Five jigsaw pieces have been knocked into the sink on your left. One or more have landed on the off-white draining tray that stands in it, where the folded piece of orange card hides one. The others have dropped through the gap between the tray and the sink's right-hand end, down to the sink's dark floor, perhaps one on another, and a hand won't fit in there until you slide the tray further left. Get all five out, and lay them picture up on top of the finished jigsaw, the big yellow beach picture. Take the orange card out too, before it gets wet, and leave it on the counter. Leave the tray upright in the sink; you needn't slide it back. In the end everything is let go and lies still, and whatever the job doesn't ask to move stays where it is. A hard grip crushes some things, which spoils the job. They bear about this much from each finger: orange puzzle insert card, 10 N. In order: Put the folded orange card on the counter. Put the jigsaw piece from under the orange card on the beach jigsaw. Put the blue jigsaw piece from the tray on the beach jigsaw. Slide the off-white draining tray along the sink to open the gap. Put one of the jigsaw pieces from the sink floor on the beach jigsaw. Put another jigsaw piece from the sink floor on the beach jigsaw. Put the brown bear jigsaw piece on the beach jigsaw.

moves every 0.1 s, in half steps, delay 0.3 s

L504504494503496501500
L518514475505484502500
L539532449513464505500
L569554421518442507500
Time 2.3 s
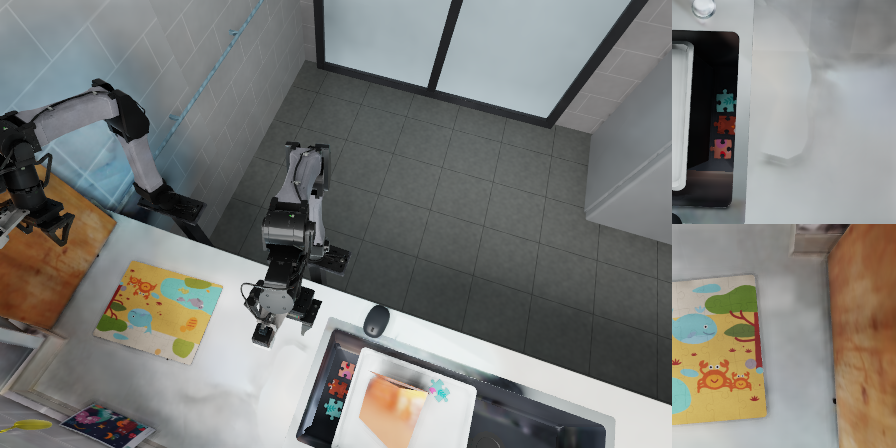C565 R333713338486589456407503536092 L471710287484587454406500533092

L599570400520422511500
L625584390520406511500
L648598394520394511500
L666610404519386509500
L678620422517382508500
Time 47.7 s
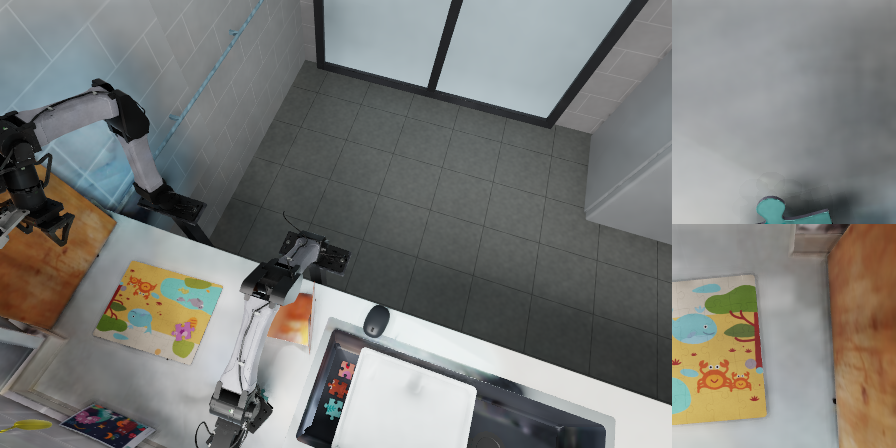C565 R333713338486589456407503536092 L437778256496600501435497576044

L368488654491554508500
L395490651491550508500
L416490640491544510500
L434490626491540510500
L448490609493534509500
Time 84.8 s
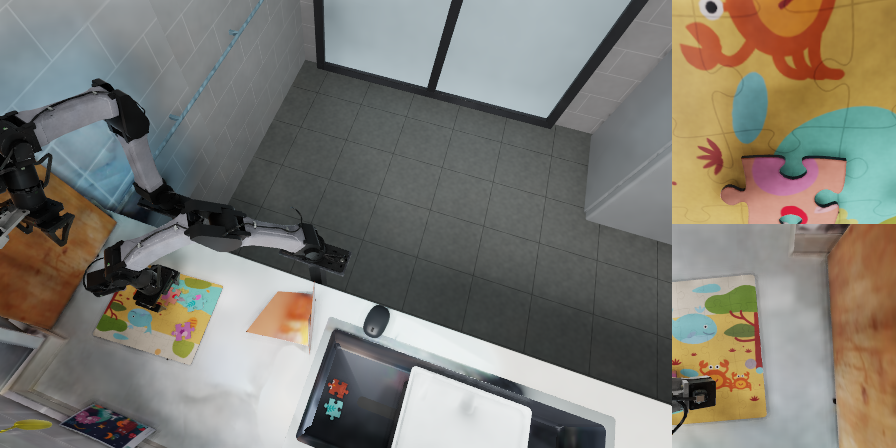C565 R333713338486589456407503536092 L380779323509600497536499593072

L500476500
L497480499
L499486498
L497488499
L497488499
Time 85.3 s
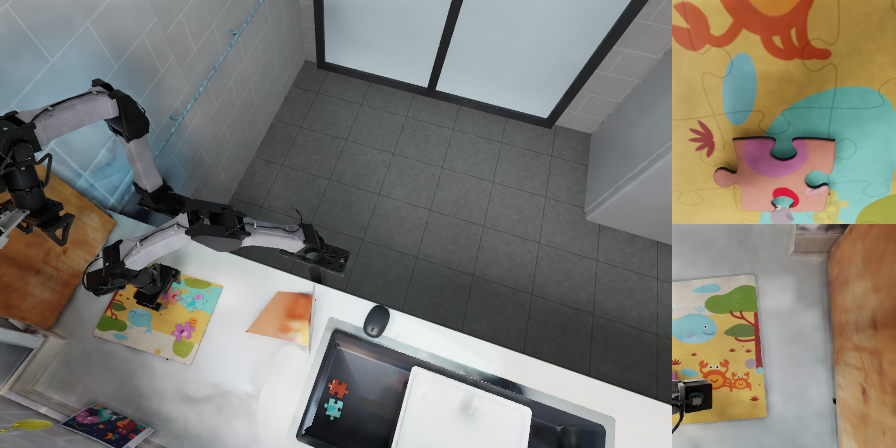C565 R333713338486589456407503536092 L382777324512599498536498593072

L497490499
L497496499
hold
hold
hold
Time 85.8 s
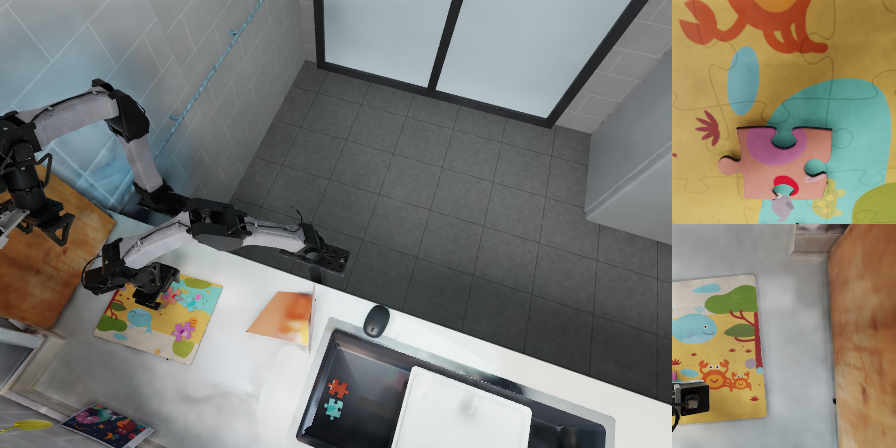C565 R333713338486589456407503536092 L381775324510599498536499593072

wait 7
L501502493500498500500
L508504473501492502500
L521504443502482504500
L537506408502472506500
L556506372501460508500
L577506350500452511500
L595502340499446513500
L612500335498442516500
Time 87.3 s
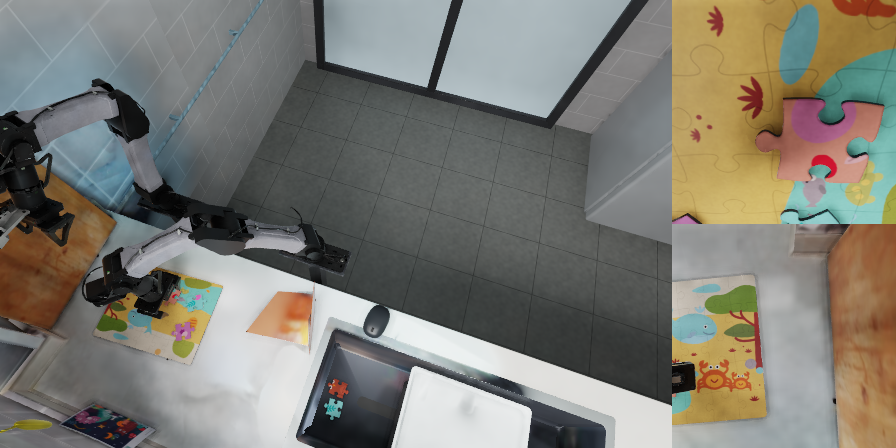C565 R333713338486589456407503536092 L386776312510600500525498597072

L632502335496438517500
L653504339496436517500
L673506350494432518500
L689504366493432518500
L701504384490432517500
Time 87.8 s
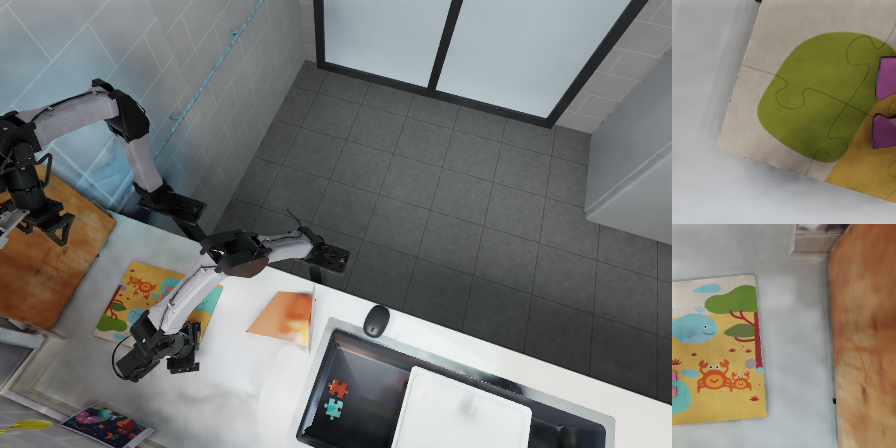C565 R333713338486589456407503536092 L413777278503600503483498599072

L705502404487434516500
L704502427487436514500
L697502447486440513500
L683502466486444513500
L668500481485450511500
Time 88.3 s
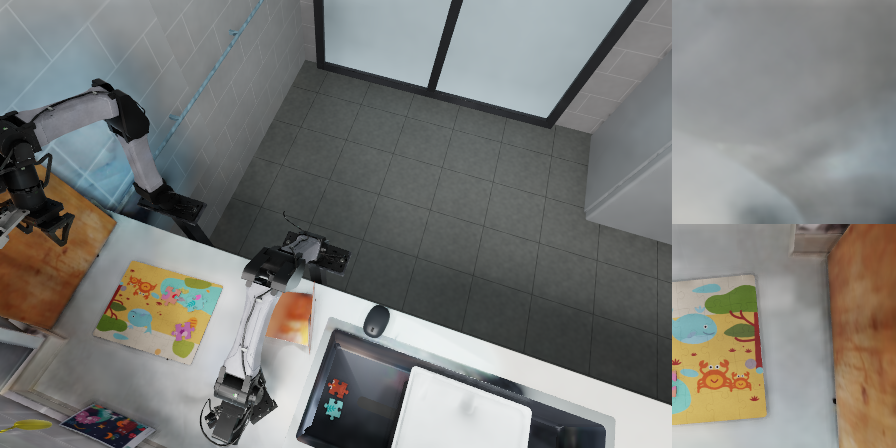C565 R333713338486589456407503536092 L458777254496600499438498579072

L645500493484456509500
L618500498485464506500
L587500500487472505500
L553500497489482505500
L524500494491490504500
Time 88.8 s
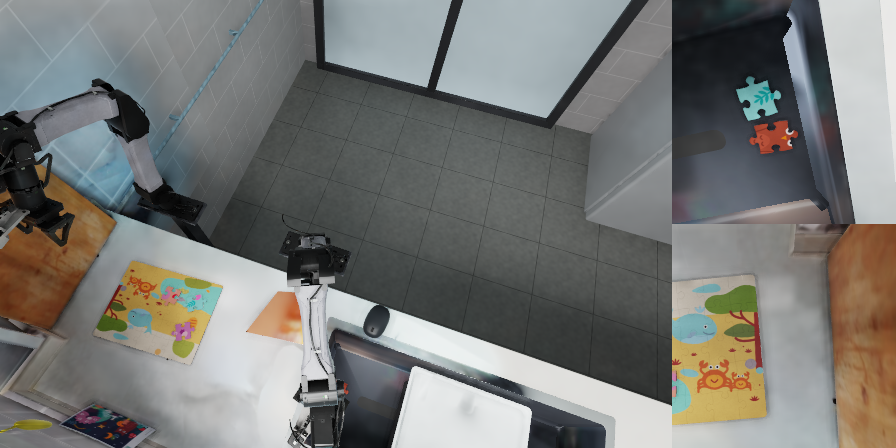C565 R333713338486589456407503536092 L494778252493599492415498552072

L506498493493496503500
L501498493493496503500
L501498493493496503500
L502498495494496502500
L502498495494496502500
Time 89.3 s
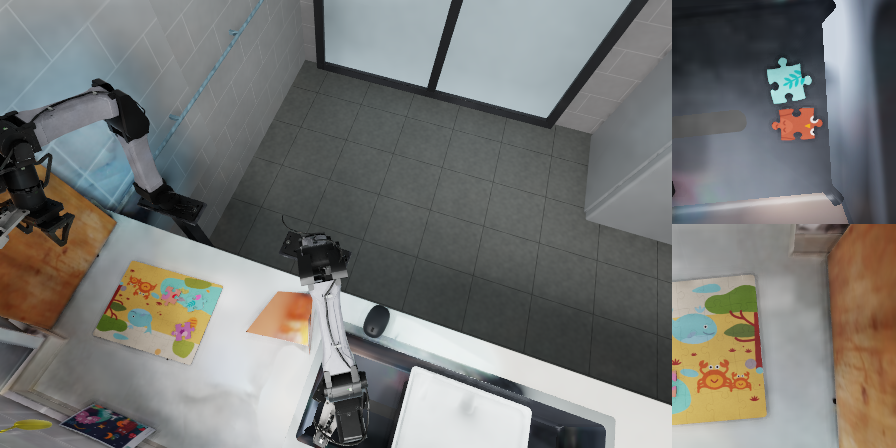C565 R333713338486589456407503536092 L501778253493599490411498547072

L503500497494496502500
L503500497
L504500498
L503500497
hold
